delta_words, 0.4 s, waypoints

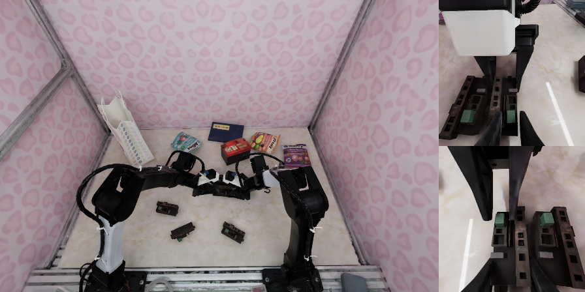R 36 863 464, -79 62 6, 8 1 100, 41. L -27 834 458, 85 52 -7, -9 1 -100, 24. Camera 880, -1 76 65, 100 1 0

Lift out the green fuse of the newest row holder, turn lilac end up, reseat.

R right 11 down 23 near 11 tipnear 3 cw 1 tipright 6 close 41 L right 2 up 2 near 1 tipnear 1 cw 1 tipright 1 close 1
